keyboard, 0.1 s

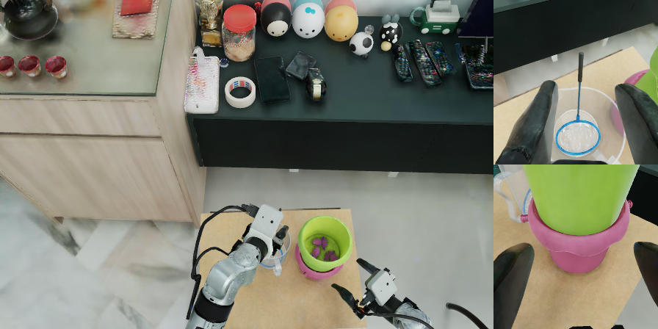R 211 1001 239, -63 35 69, 74 1 67, 71. L 39 932 340, 38 59 71, 88 2 -48, 42. Camera 1295, -2 89 46, 100 2 0

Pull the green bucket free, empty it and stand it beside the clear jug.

L> d14 r13 w1 e2
